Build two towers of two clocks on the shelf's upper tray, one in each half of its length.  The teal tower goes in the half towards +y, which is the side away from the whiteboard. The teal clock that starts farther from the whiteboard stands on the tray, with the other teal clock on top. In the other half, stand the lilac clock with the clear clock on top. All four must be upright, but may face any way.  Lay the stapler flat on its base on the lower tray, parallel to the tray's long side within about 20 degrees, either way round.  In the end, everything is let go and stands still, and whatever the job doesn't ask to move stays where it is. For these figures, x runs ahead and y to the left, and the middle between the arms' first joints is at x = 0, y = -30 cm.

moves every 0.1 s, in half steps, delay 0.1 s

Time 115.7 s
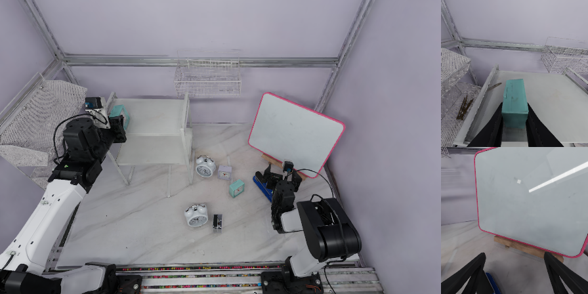C551 R568688378523514596597503476090 L420625384499520598600494502031

L502512498
L499510496
L502510498
L502512498
L502510498
L500512498
L502510498
L502510498496502501530
L500510498496502501530
L502510498496502501525
hold
L502494498
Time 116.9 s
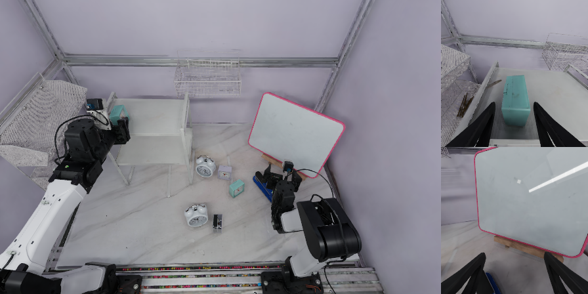C551 R568688378523514596597503476090 L420628384499522597600494502060

L502494498
R500486500500500500485 L502488488
R500470500500500500485 L502482475
R500464490498488500492 L501472455
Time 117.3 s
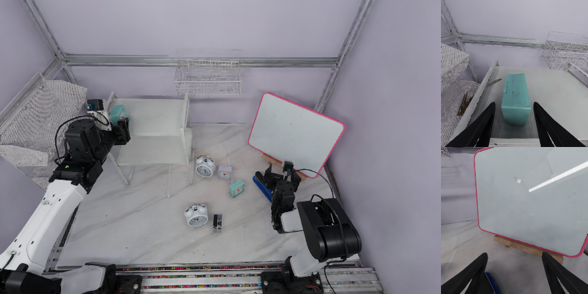C551 R568688377523514596597503476080 L420628383499523597600494502060

R501462482496478499500 L501462439
R501494469487464496500 L505460424498510502500
R498536458479452493500 L506462418490520503500
R486568449473444492500 L507472428483534509500
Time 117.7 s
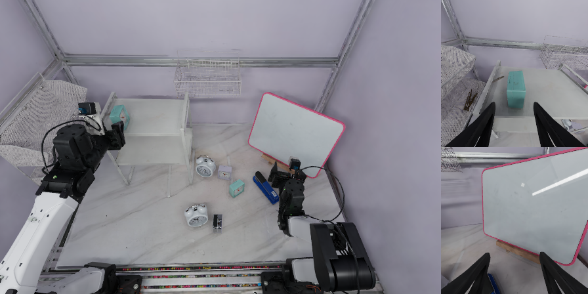C551 R571680374516512598599503484076 L420624374501523597600494501060

R474574445473438492500 L513474437479548511500
R463562443477434493500 L519486440476554514500
R461552439481430493500 L531498435474560516500
R460552435483428494500 L536504442478558513500
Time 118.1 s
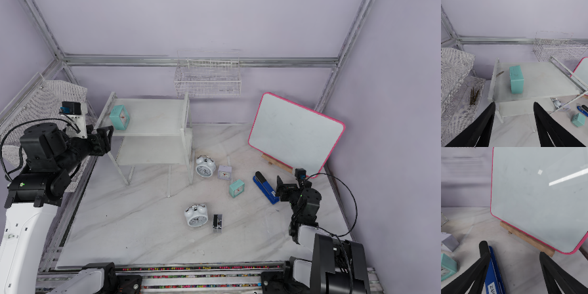C551 R573689366494525597600500506076 L417618364513531594599497487060

R459556429485428494500 L537508448481554511500
R457554430487430496500 L534508458485546508500
R457550432490434498500 L529502467491538507500
R459542445492444501500 L525496478497528505500
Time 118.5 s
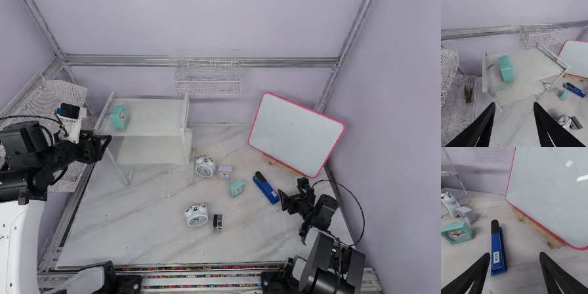C551 R573697357470533590595498533076 L419620358529542586595499469060

R464528461496452503500 L520492485500520502500
R466516479500466502500 L517488491504514501500
R472510490502478502500 L512484496504512501500
R481502495504486501500 L510482499506510501500
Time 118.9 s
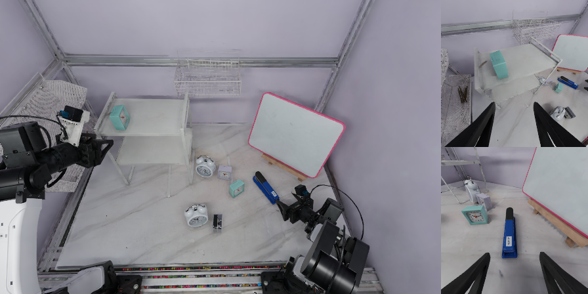C551 R570702352454536581587500550076 L420621355534544583593498463060

R488498498502490502500 L508482499506508501500
R490494498502492502500 L508482499506508501500
R492494499503494504500 L508482499506508501500
R492494499503494504500 L508482499506508501500
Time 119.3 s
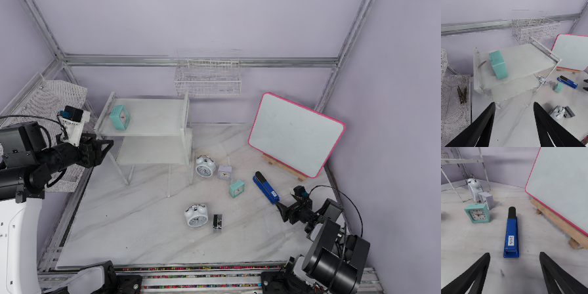C551 R569703352452536580586499552076 L421621355534545583593498462060

R492494499503494504500 L508482499506508501500
R492494499503494504500 L508482499506508501500
R494494499503494504500 L506484499506506501500
R494494499503496504500 L504490499
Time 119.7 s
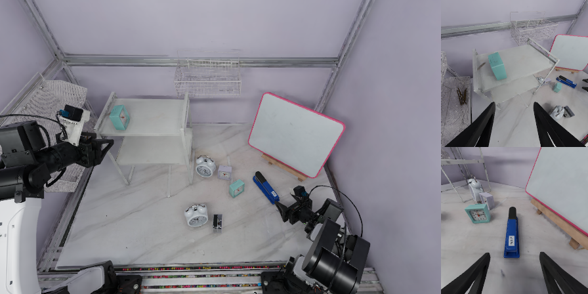C551 R569703352452536580585499552076 L421620355536544583592499460060

R494494499 L502496500
R494494499 L500496500
R494496499 L500496500
R494496499 L498496500
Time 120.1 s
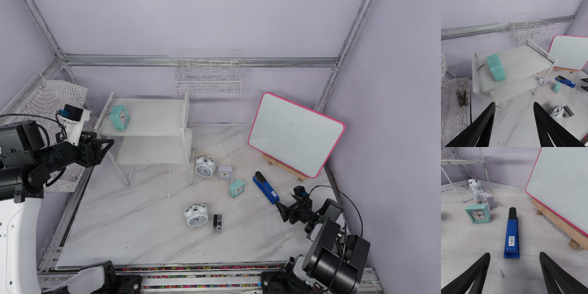C551 R569703352452535580585499552076 L422619355537543582591500459060

R494496499
R494496499 L500496502
R493498497
R494498499
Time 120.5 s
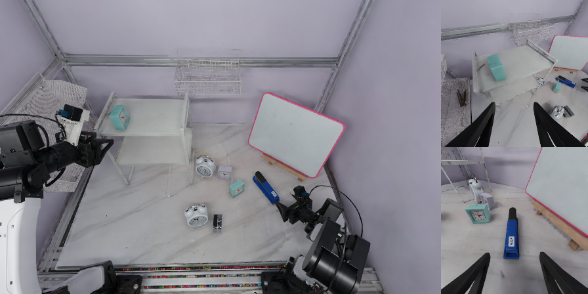C551 R569703352451535580585498552076 L421619355537543582591500459060

R494498499
R494498499
R494498499
R493498497 L498496500
